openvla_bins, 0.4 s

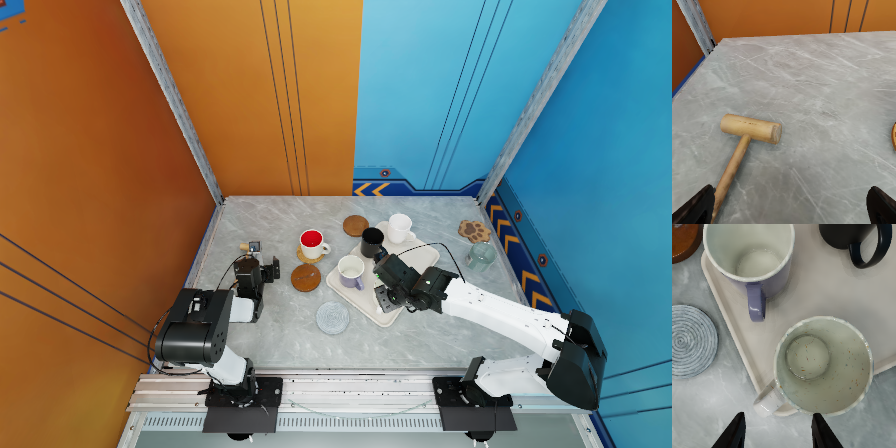R 142 201 790, -18 25 95, 91 -33 26, 41. L -259 122 939, -13 -44 89, 99 -2 13, 93. Camera 883, 0 -64 -77

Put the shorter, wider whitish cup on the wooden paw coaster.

122 130 145 131 130 133 113 174 127 119 98 146 162 193
